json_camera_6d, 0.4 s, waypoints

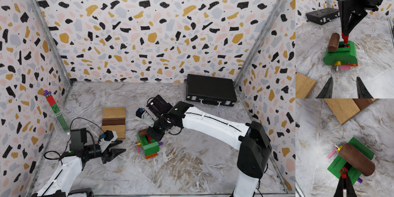R 9 160 798, -43 47 77, 50 -59 64, 5. L -117 212 776, 86 -6 51, 41 67 -62, 39. Camera 848, 3 -66 -75
{"right": {"position": [0.009, 0.160, 0.798], "rotation": [-0.752, -0.659, -0.016, 0.499, -0.585, 0.639], "gripper": 0.005}, "left": {"position": [-0.117, 0.212, 0.776], "rotation": [0.309, -0.737, -0.601, 0.409, 0.674, -0.615], "gripper": 0.039}}

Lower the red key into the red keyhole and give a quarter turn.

{"right": {"position": [0.009, 0.168, 0.803], "rotation": [-0.820, -0.561, -0.112, 0.337, -0.632, 0.697], "gripper": 0.000}, "left": {"position": [-0.117, 0.212, 0.776], "rotation": [0.308, -0.738, -0.601, 0.408, 0.673, -0.617], "gripper": 0.040}}
